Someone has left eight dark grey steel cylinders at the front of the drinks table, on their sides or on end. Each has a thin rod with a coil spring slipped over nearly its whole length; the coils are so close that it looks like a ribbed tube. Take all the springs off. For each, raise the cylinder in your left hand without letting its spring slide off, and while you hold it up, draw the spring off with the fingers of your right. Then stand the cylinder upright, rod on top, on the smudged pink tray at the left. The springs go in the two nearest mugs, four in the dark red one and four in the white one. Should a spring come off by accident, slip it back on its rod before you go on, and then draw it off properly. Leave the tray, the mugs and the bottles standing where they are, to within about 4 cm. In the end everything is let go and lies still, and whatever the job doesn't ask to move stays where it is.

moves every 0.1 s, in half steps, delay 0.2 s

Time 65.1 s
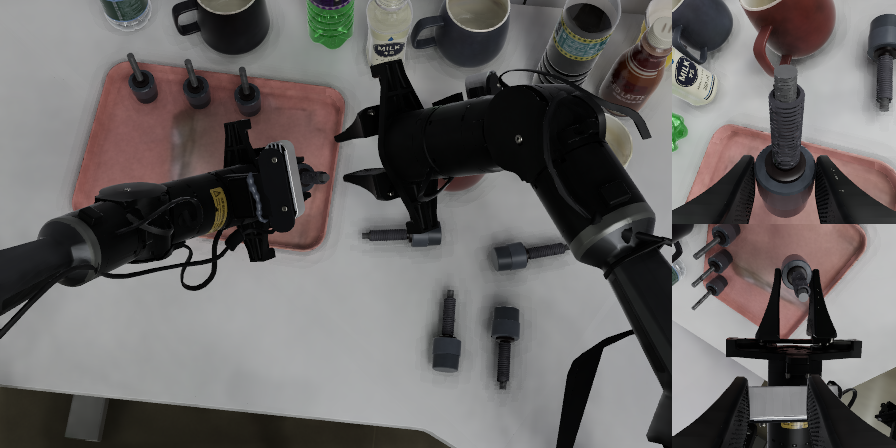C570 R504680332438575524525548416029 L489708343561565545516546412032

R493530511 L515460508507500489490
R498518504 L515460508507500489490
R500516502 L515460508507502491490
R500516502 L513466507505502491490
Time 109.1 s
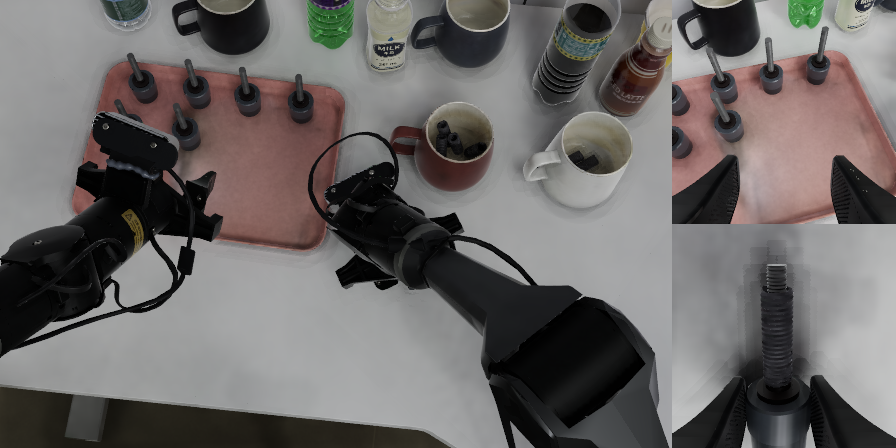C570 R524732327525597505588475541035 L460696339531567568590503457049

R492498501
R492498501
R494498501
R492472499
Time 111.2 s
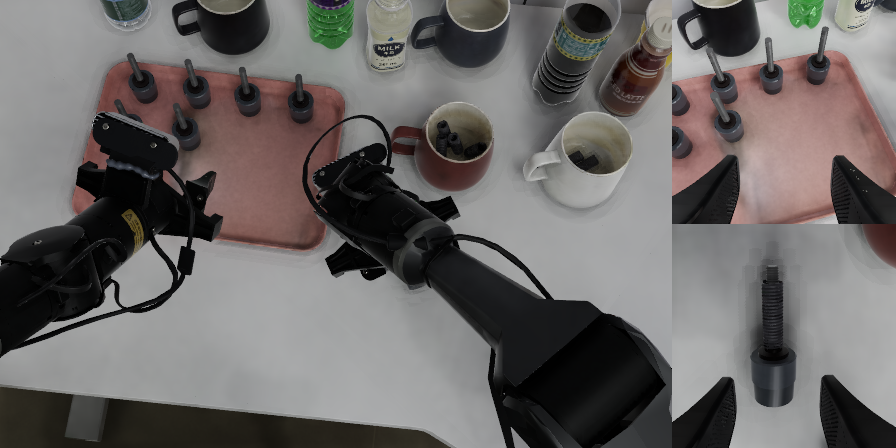C570 R521720327525597506588475541036 L460696339531567568590503457049

R539446544522552538500 L541514489483484494493
R544440549525562543500 L574528481467470492500
R544438553528564547500 L596542475452458489500
R544436553528564547500 L613548467442448488500
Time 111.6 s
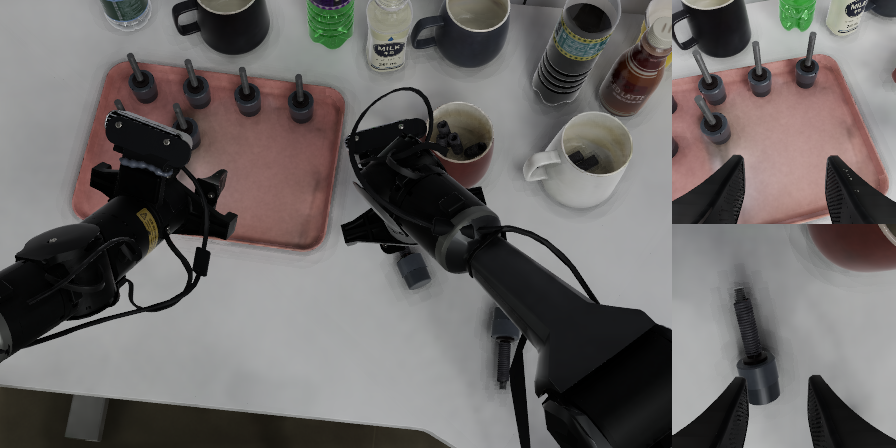C570 R527710333510599512598489517030 L467695338530570565592497461043

R547434555528564549500 L620548460438446489500
R547432557530564549500 L624550456436446489500
R547430559530564549500 L628550453434448489500
R547432557530562549500 L631556451433452492500
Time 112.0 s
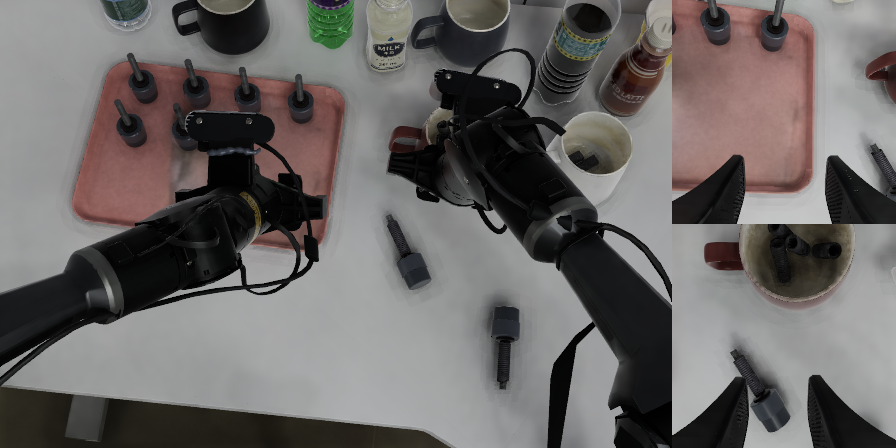C570 R535699340490596527597515481030 L488701335519586548598482493043

R547432557528558547500 L637562448431456492500
R537448546522546538500 L619582452439466497500
R530460535518534530500 L602598456446474500500
R517480522510520517500 L559594469464486504500
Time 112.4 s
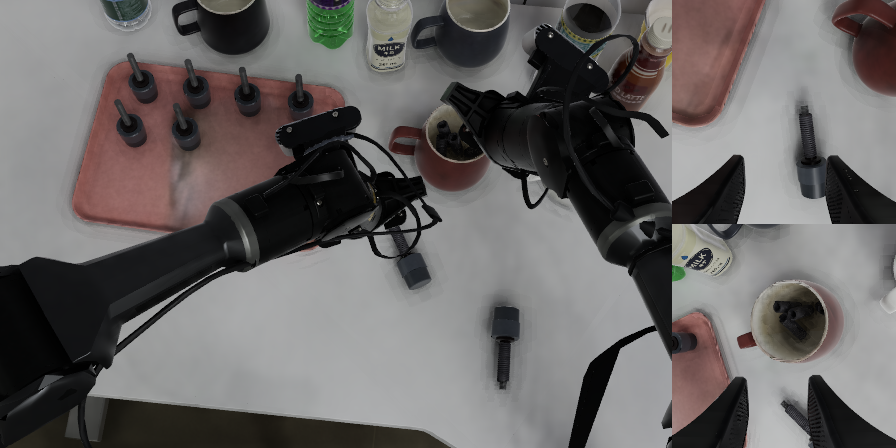C570 R543688348480586546579542456030 L511710330517596520594478526043

R510494513505510509500 L526584477479494506500
R505502507502506504500 L506552483491498505500
R505502506 L501526490
R505502506 L499514492
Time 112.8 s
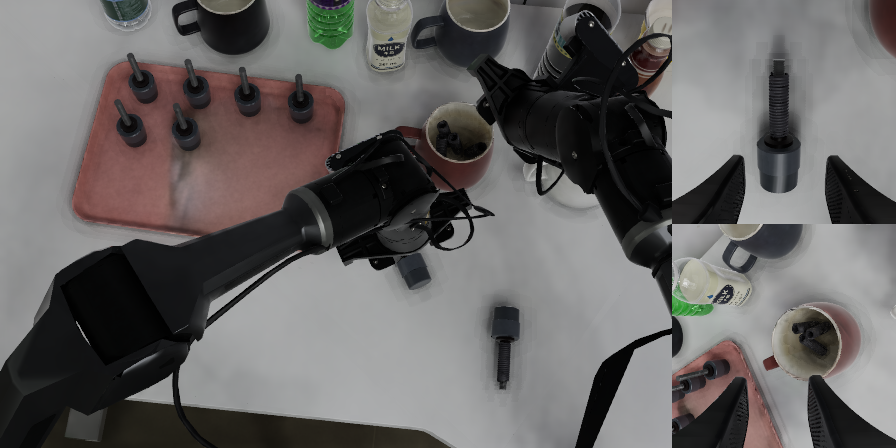C570 R544685349477583551573549452030 L518723327514599507593484534043

R505502506 L501512492
R505504506 L501512492
R504504504 L501512492
R504504502 L501512494
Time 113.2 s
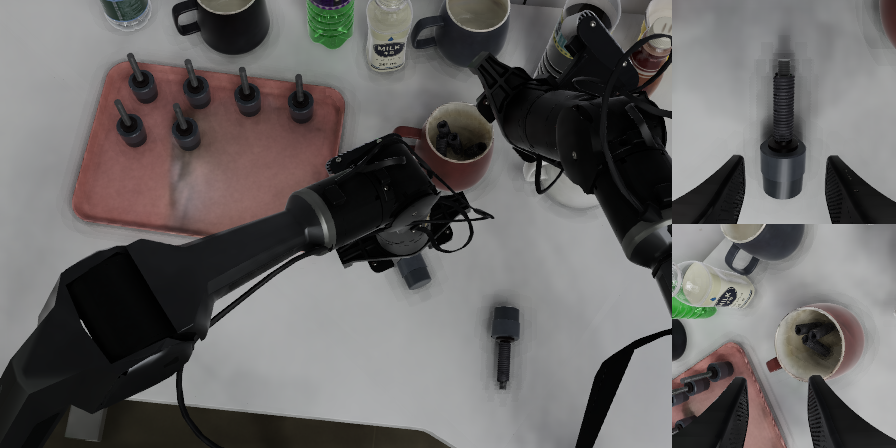C570 R544685350477582552572550451030 L518723327514599507593484534043

L499510494
L500508496
L500504496
hold
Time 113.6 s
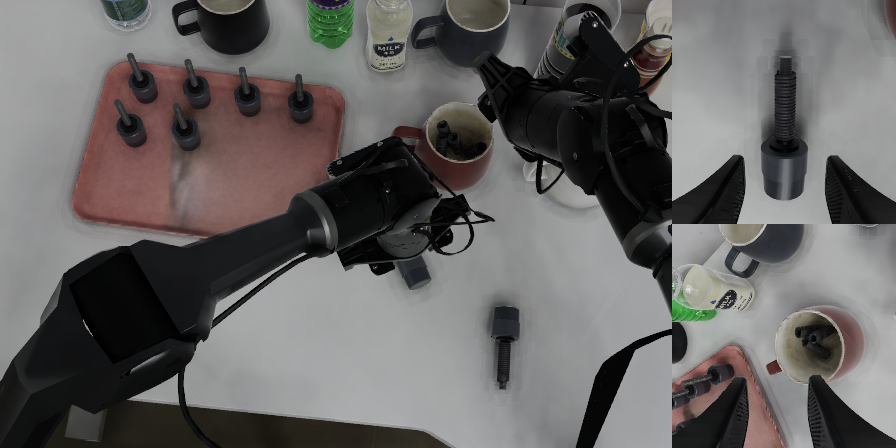C570 R544685350477582552571550451030 L518724326514599506593485534043

hold
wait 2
L502512502
L504524502
L504536502
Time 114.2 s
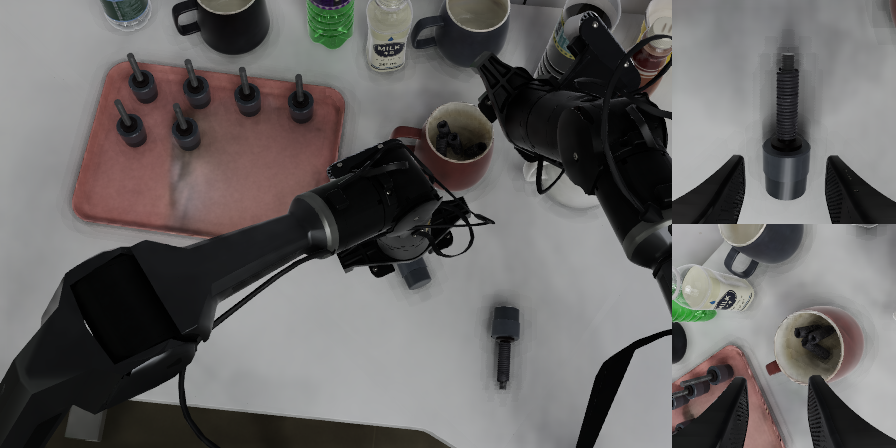C570 R545685350478582552571550451030 L518724326514599506593485534043

L504542500
L506538499500502502500
L506534501
L504520502500502500475
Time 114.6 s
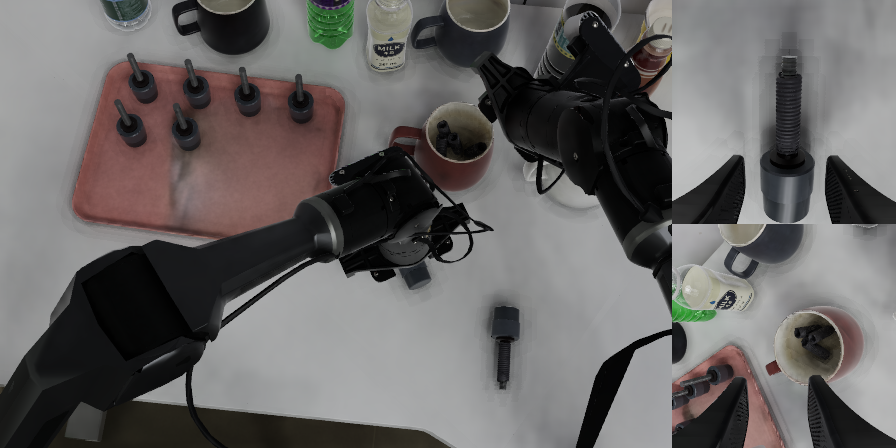C570 R545685350478582552571550451030 L519731326513599506593485534043

L504506504502502498475
L502498504502502500487
L502498504502500500487
L502498504500500500486
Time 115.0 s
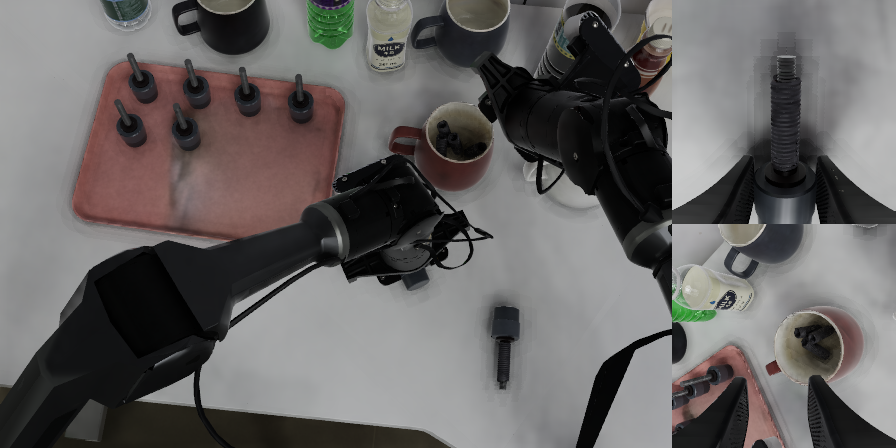C570 R545685350478582552571550451030 L519733325513599506593486534032

L502498504
hold
L500478504506506499490
L500458504512512497490
L496448504528534495490
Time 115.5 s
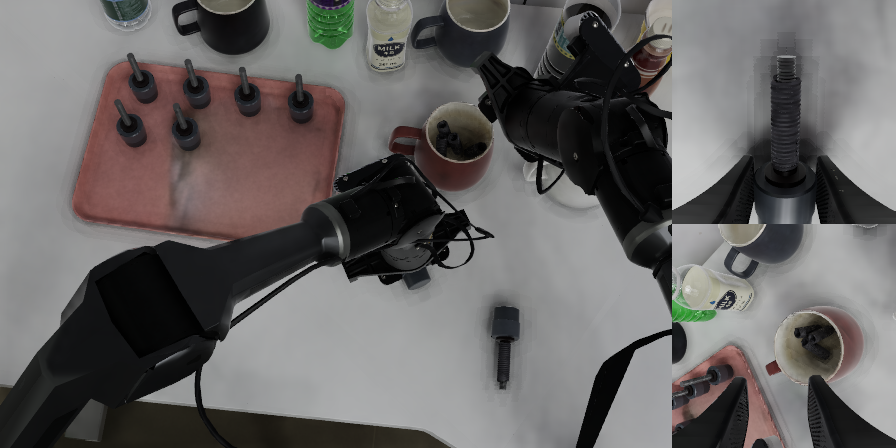C570 R545685350478582552571550451030 L520733326513599506593486534032

L497436508543552493490
L496432517553566492490
L493432523557572491490
L485436526557574491490
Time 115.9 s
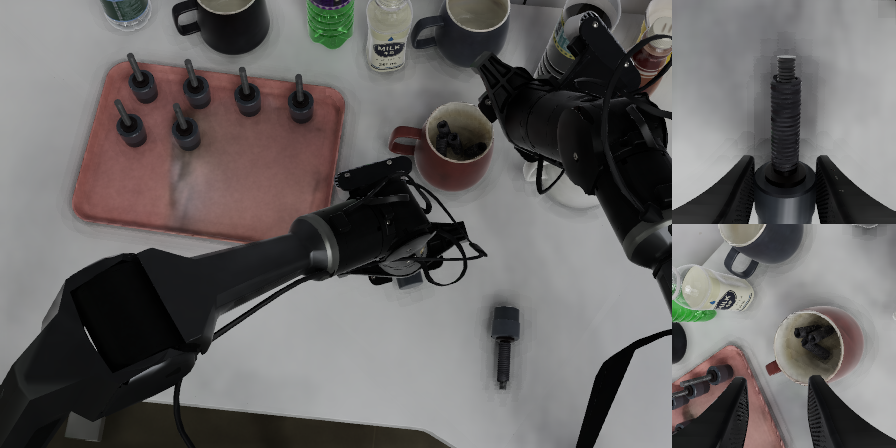C570 R545685350478582552571550451030 L518728325517597518598482509032

L481436530559574491490
R483498492495502511500 L476438533560574493490
R466498484490502521500 L470438536560574493490
R433490463482504540500 L462438541560574493490
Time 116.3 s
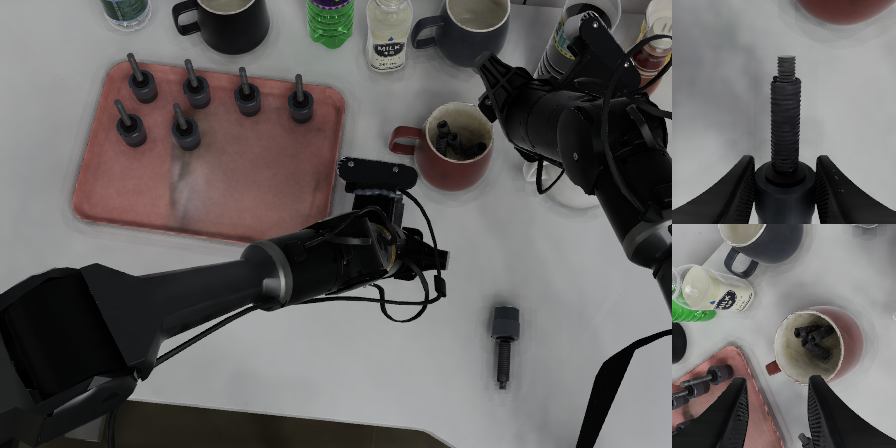C570 R544685350478582552571550451030 L513722328530589535591483463032

R407484446474504555500 L458438541560574493490
R388476432467502564500 L456438539562574493490
R379470423463500567500 L456438537562572495490
R377474428457498567500 L456436535566570494490
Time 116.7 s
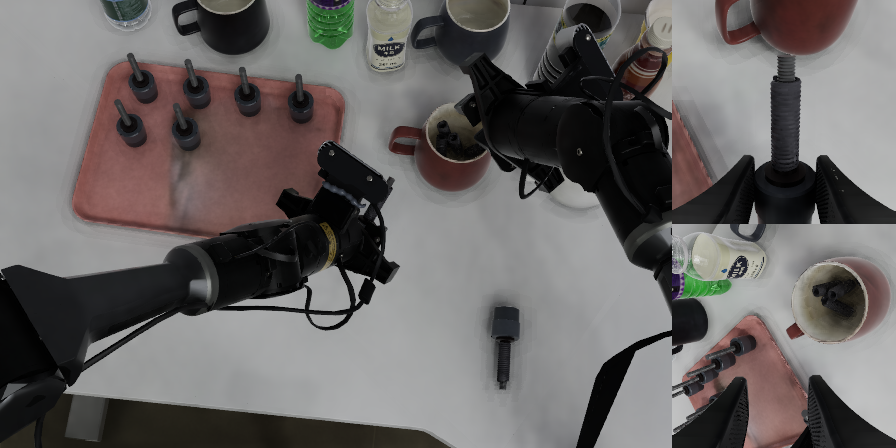C570 R534685345459580545554561441030 L505716334548577543568499426032

R380482435453498568500 L454436535570566494490
R396502454453500562500 L455434533570560492490
R406522470450500554500 L457432531569558490490
R428534484462498537500 L470438522557548489490
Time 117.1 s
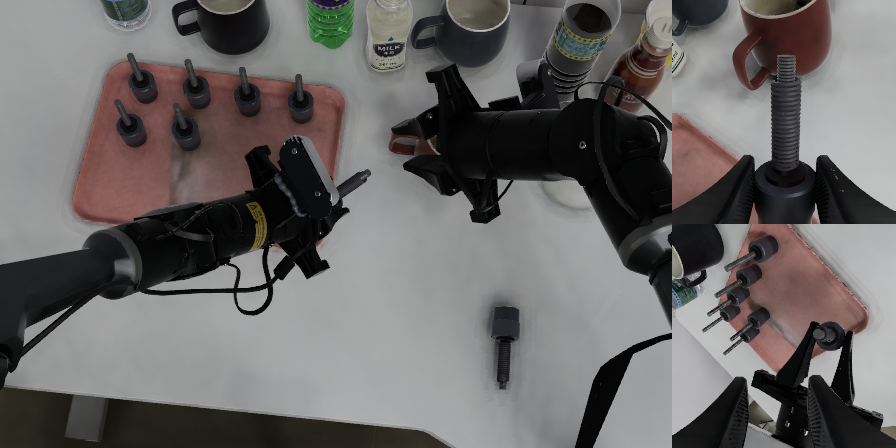C570 R516683336433568530529561426030 L496710340565562544535526410032

R443532492476496523500 L481446512545538491490
R461514494489496513500 L493458505527524493490
R473500493497496508500 L500468500515512492490
R481492492499496506500 L502474500507506493490
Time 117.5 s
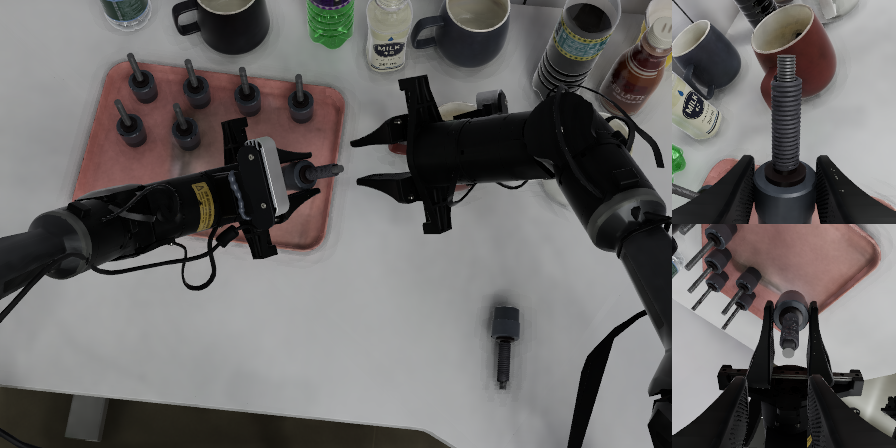C570 R508690335424562521519551416030 L491705343576550541515548414032

R485492492498496504500 L502476500505502493490
R485492492498494504500 L502478502503502494490
R485492492498496504500 L502478502503500494490
R487492495 L502480502504500496490
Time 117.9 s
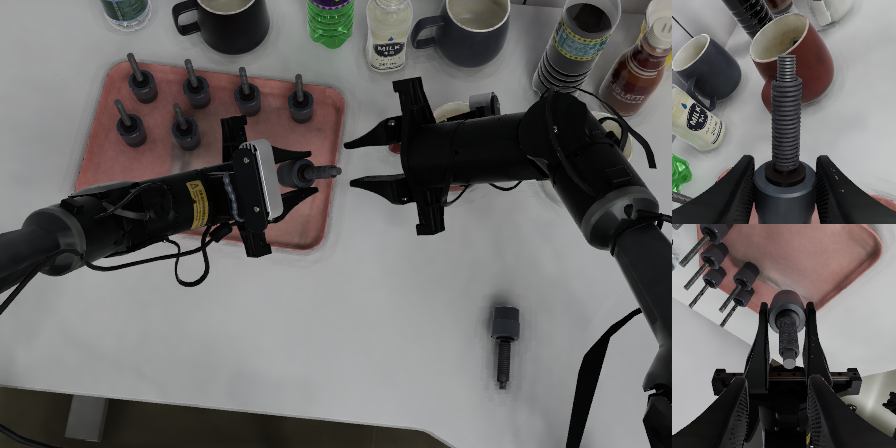C570 R507690335423561520518551416030 L492704343577549540514549414032

R491494495 L500484502
R496494496 L500490502
R498496498 L500496502
hold
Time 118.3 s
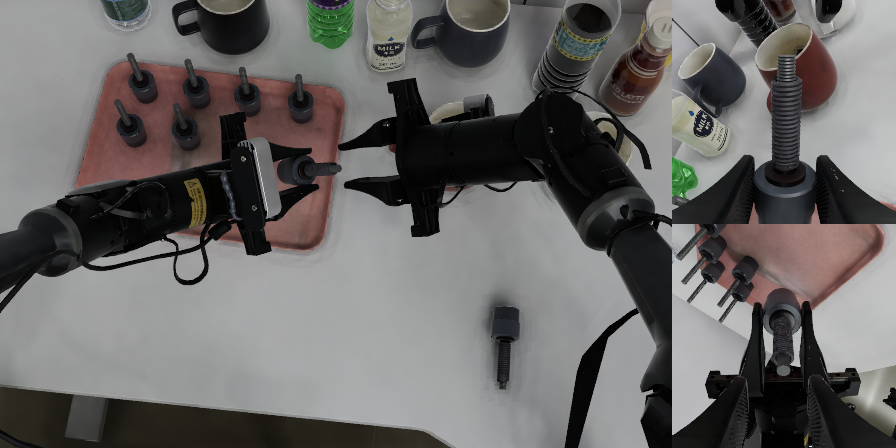C570 R506690335422560519518551416030 L492702343578547541514550415032

hold
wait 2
R482516504
R467532508
R457542511
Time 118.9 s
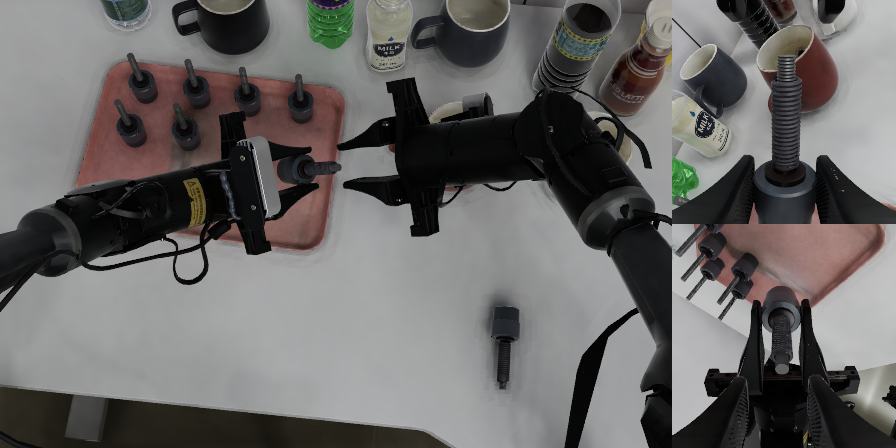C570 R505690334422560519519551416030 L492702343578547541514550415032

R456544517
R472528517
R490512515
R499502512504504498471
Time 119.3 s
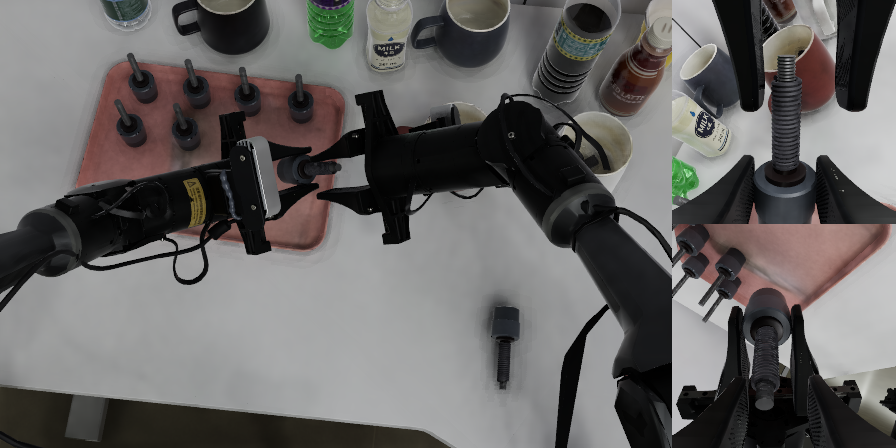C570 R498697334422560516520549415030 L492702343578547541514550415032

R503498512504504498471
R503502506502502498486
R504504504500502498488
R504504504500502498488
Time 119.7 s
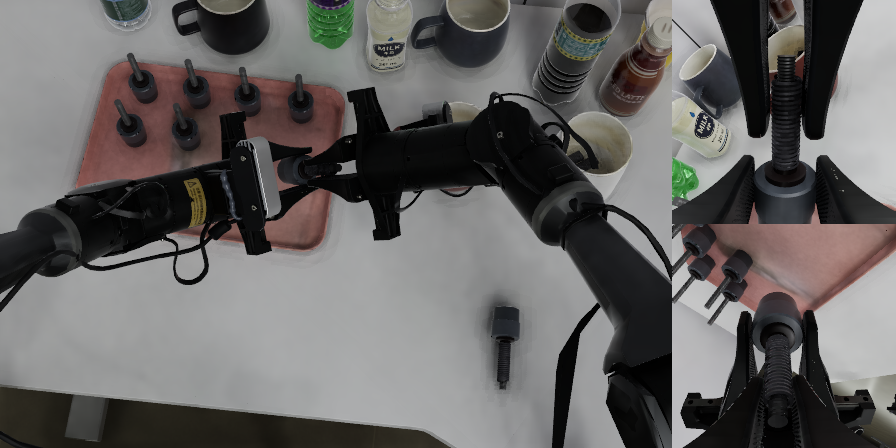C570 R497697336422560518519551416013 L492702343579547541514550415032

R504504502500502498488
R504500502501506490490 L498500500499496506507
R506498499504510481490 L498502500498492514500
R504496500507516473490 L498502500495486523500
R500492500509518469490 L496500502495484527500
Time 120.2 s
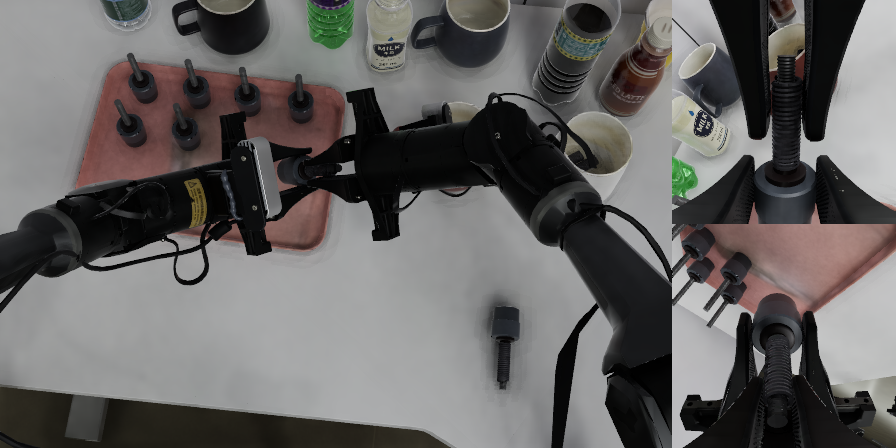C570 R497697336425563519520550416013 L492703342577549541514549414032

R498492500507518473490 L493500505495486525500
R500494500506514479490 L493502505496488521500
R513470490505508487490 L493502505500492514490
R526446479503504494490 L493502505501494510490
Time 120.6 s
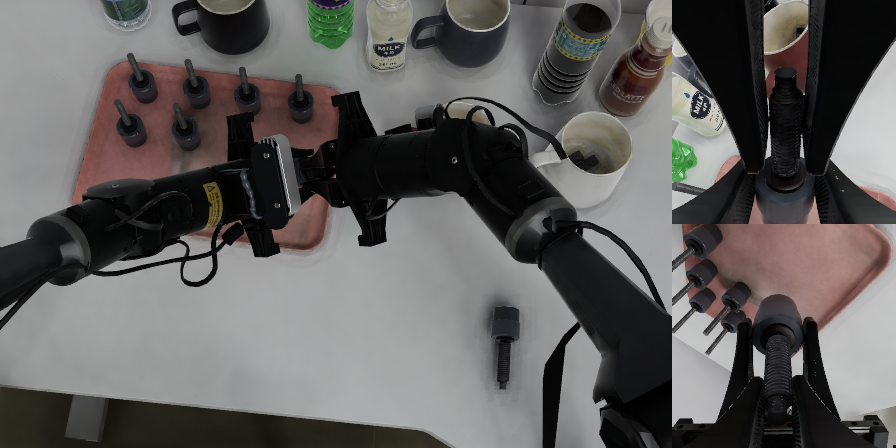C570 R496696335438573528520549415013 L493702342568559544514548414032

R545416467506502495490 L491502507501496508490
R556398459508500497490 L485510508501496508490
R602426480510508485490 L483514512494490499490
R646458505511516475490 L480518516489482491490
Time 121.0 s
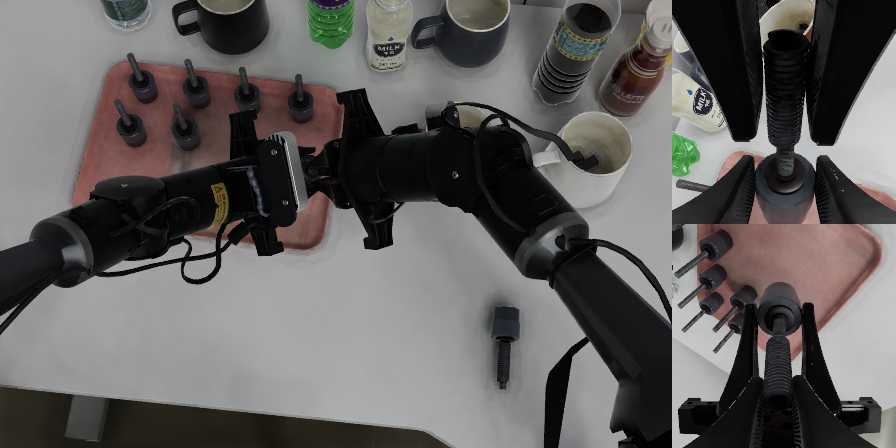C570 R501685331440574531521551417013 L493701342566560545515548414032

R677500530508524463490 L471526527477468476490
R688526539501526458490 L463538532470458463490
R684542543495526458490 L456542537469450455490
R682548546491526459490 L451540544472442453490
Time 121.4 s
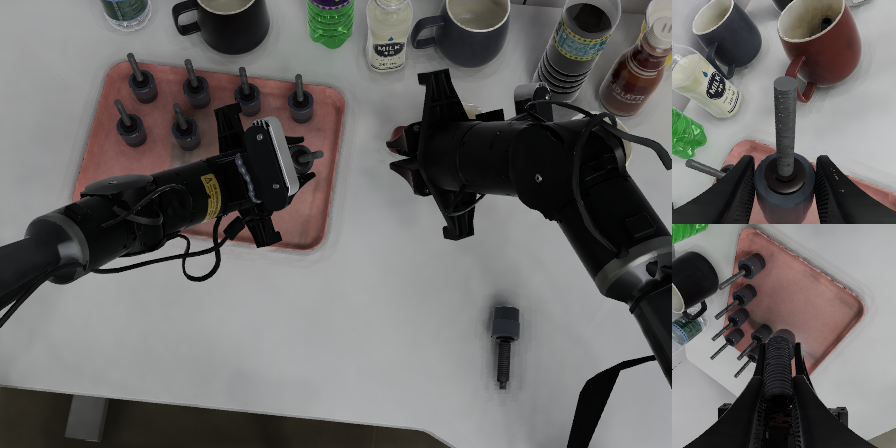C570 R525680335457580541521553418013 L488703347565557550533538414032

R677558548487526459490 L445538551479436454490
R673564551485524457490 L444536555485434457490
R662572548481520460490 L442542555494430464490
R652578545477518460490 L440546555499426470490
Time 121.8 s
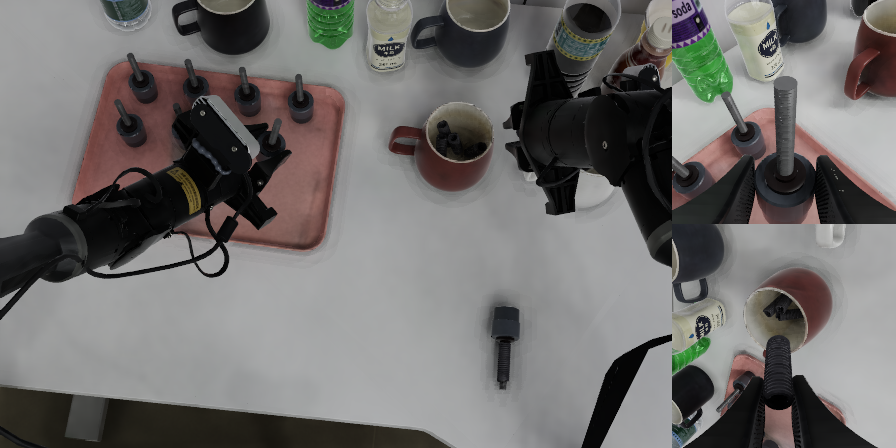C570 R554688343483589541520544413013 L479709355558549566570513429032

R610576530478510468490 L449558544502426482490
R570570514481506478490 L457566533503426492490
R534542502488502487490 L472560519504444502490
R518516500493502495490 L483550512507460505490
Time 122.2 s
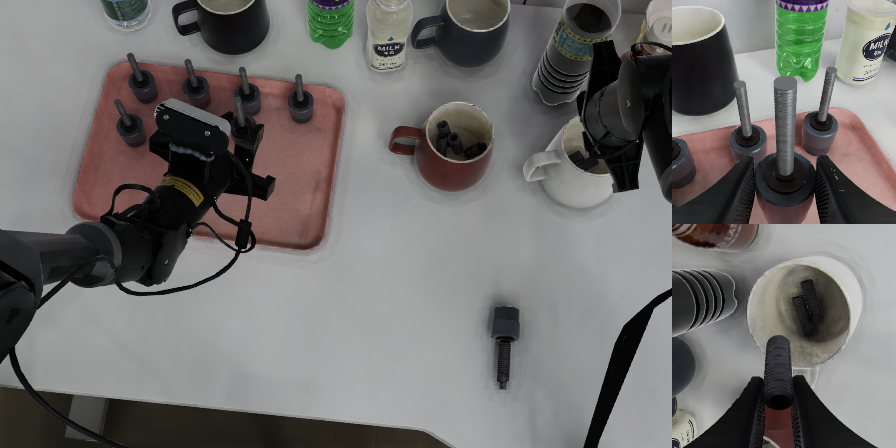C570 R572701349502595531521530407013 L471718362531544584594500465032

R512500501 L493528505507482505490
R510496499 L500512502504494504490
R510498497
R509500495 L506498499
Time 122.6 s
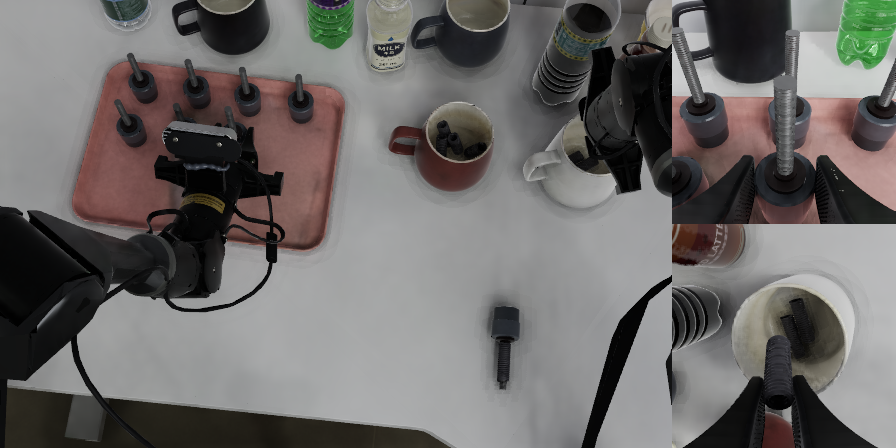C570 R573703350504596529522528406013 L468725363515543589598502483032

R508498497 L506500499
R506498499 L506500499
L506500499
L504502500
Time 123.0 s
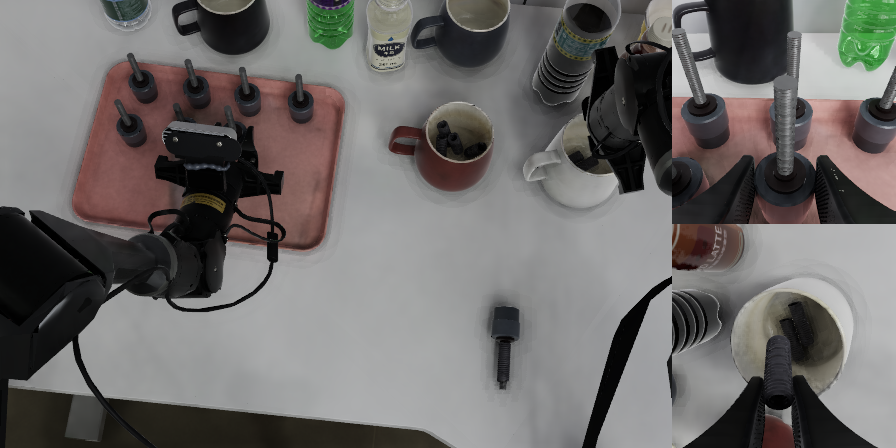C570 R574703350504596529521527406013 L468724363515543589598502483032

hold
hold
hold
hold
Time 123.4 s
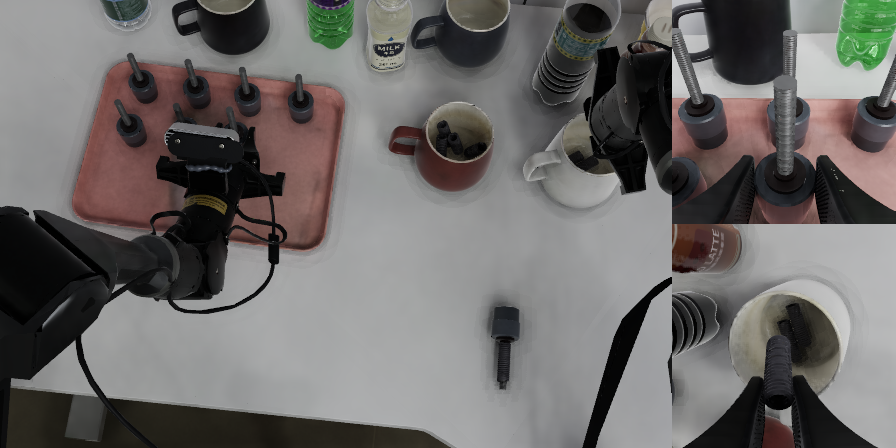C570 R575703349505596528521527406013 L469725363515542589598503482032

R503526508 L500508500
R506552517 L502518500
R507574525 L502522500
R507586527 L500522500
R507582523 L502514500502500498518
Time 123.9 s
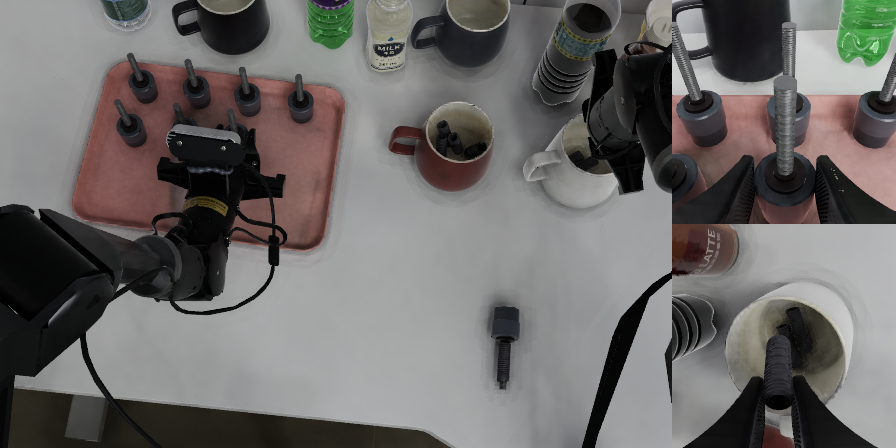C570 R575709351505596528521526406013 L469727363514542589598505482032

R506572519 L500508500500500498518
R503544512502498500514 L495492474498500498512
R500522504502498500508 L492482449
R500508500502500500505 L488470433487510489500
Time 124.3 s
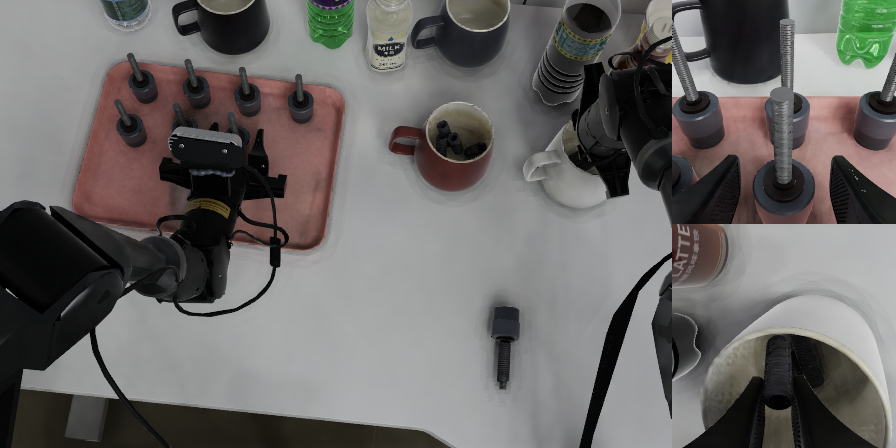C570 R577721355505596527521526406015 L469726363515540591598505482049

R500506498 L484466429479516478500
R497484492 L482468434464526464500
R494462485 L485472435453534457500
R489428477 L481472440448532466500
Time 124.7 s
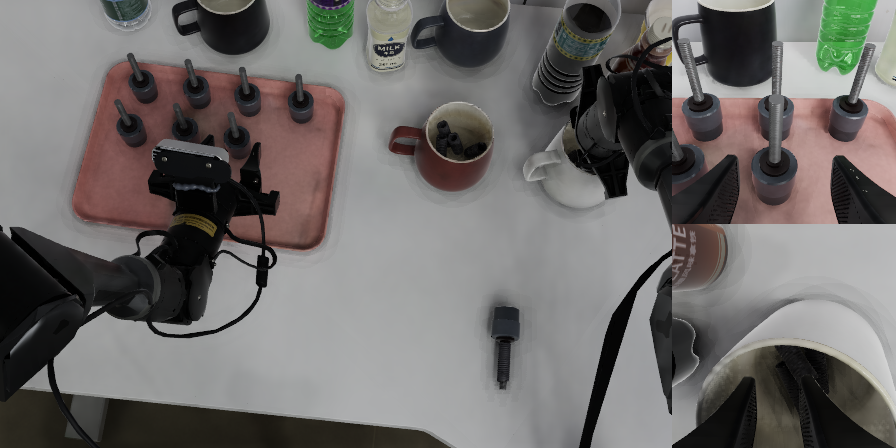C570 R577721355505596528521526406021 L468717354527541587596492473049

R486402469 L481474440447530480500
R486410469500500502529 L475472442456524503500
R483424478500498502529 L468468447464518522500
R483452488500498502516 L461454454487508548500
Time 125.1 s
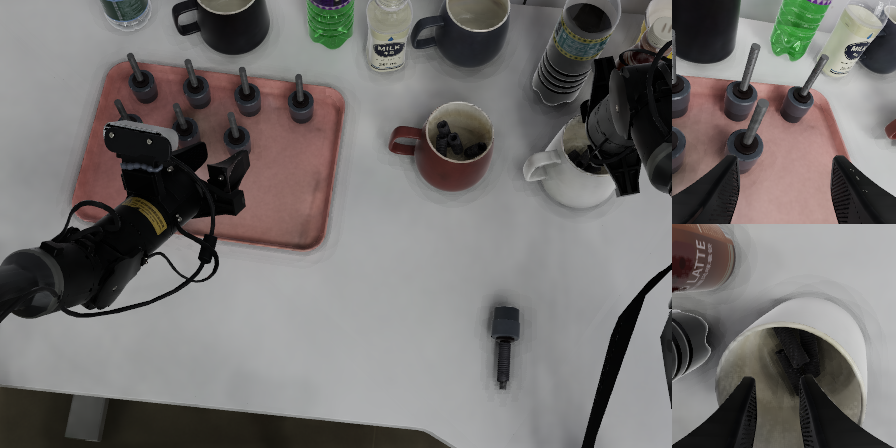C570 R577709351506596528520526406034 L467709347551553568586467461049

R483474494 L451444459505500564500
R486486498 L454456467513496561500
R486488498 L457470473511494547500
R486488500 L464488488507492529500
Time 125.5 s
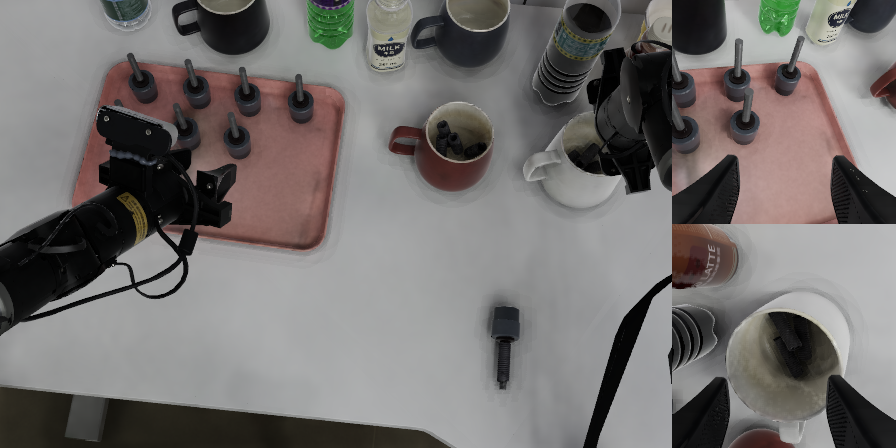C570 R577705350506596528520526405050 L464697341541565564588490454049

R486488500 L471498497504492518500
R490490499 L476504499499490508500
R494494501 L478506501499492506500
R498498500 L480506500499492506500
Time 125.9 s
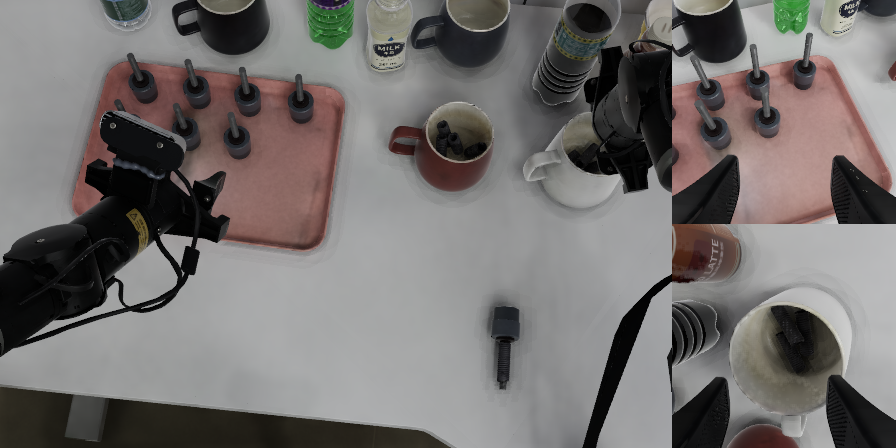C570 R576703350506596529520527406050 L463695339534566567589501454049

L480506500499492506500
L482506500498492504500
L488504499
L494504499
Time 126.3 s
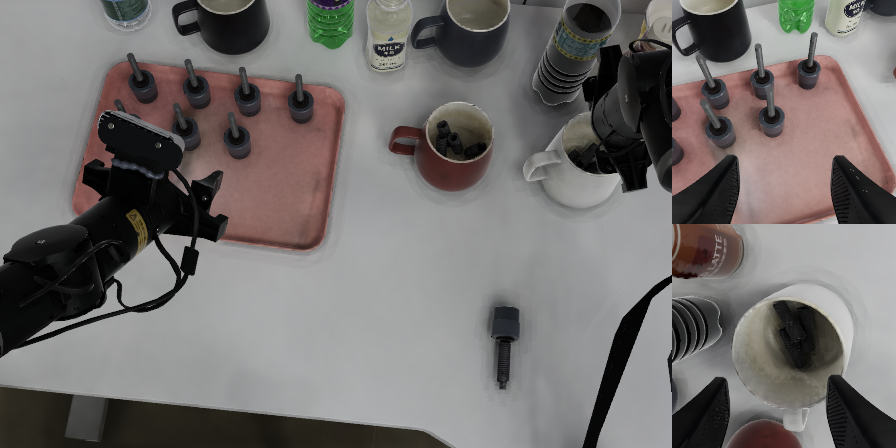C570 R575703350505596529520527406050 L461695339532566568590502456049

L498504498
L500504498
L500504498
hold
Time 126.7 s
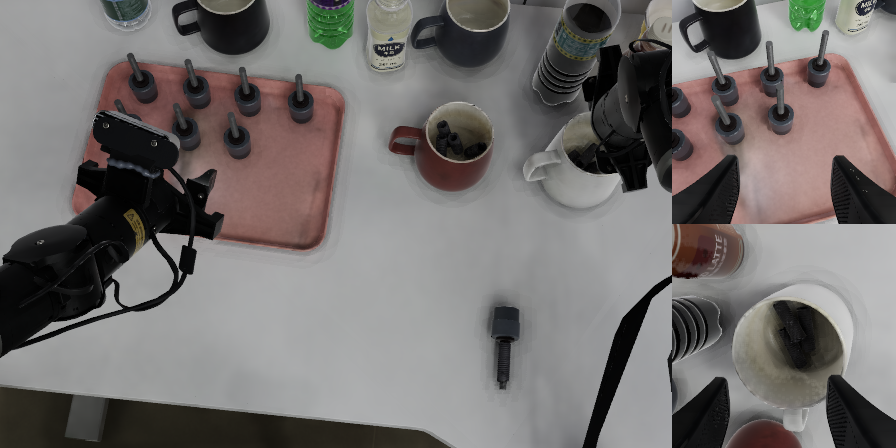C570 R575703350505596529521527406050 L460695339530567568590503457049

hold
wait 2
R490506479498486496500
R479512460493474495500
R459524420489454489500
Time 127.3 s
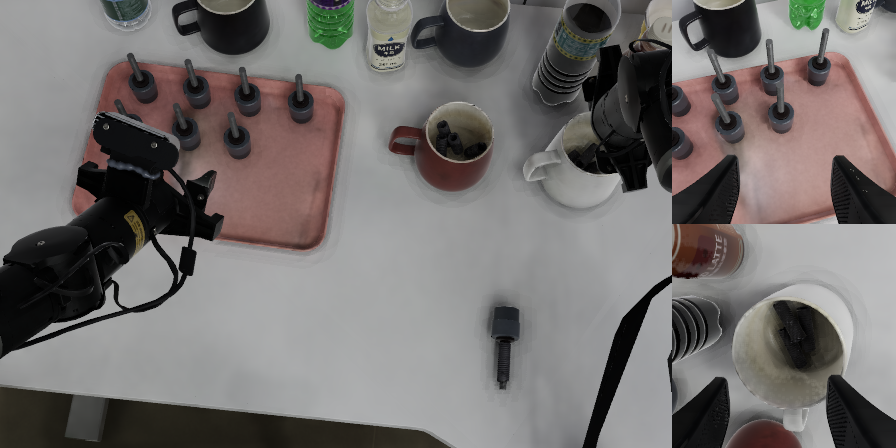C570 R575703349505596529522527406050 L460695339530567568590503457049

R446532397486438487500
R434534381488426487500
R433532375492420485500
R436530379494418487500
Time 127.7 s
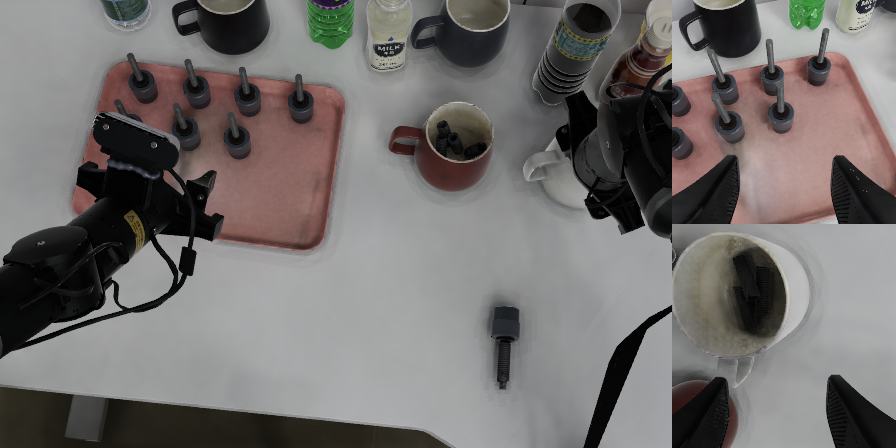C570 R567706334502598522551517416050 L460695339530567568590503457049

R438530384496418486500
R446536395498418486500
R449542405498416486500
R462556428494420487500
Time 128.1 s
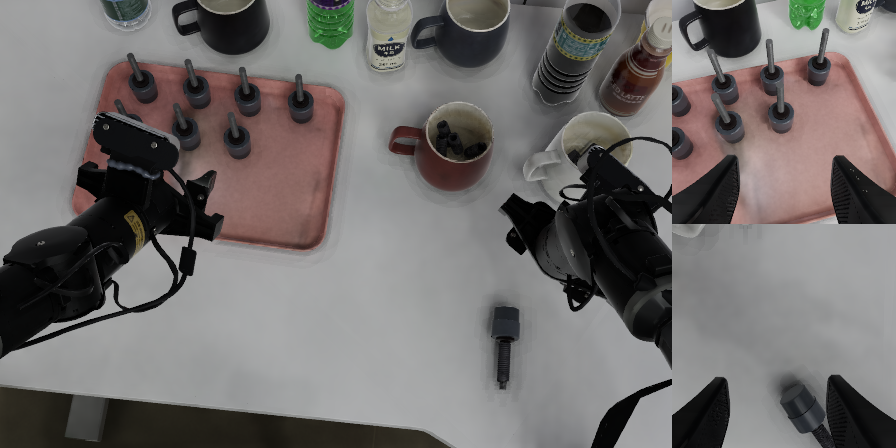C570 R557710314499598518584510447050 L460695339530567568590503457049

R472566447490424485500
R485568474493448489500
R495570491495470493500
R500552498498488496500
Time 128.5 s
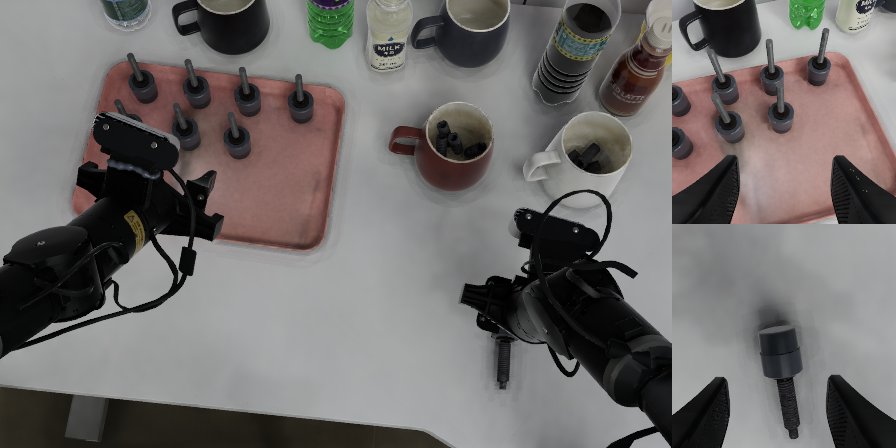C570 R551718305499599513599503486050 L460695339530567568590503457049

R502530500500494498500
R502516498
R504514498
R504514496
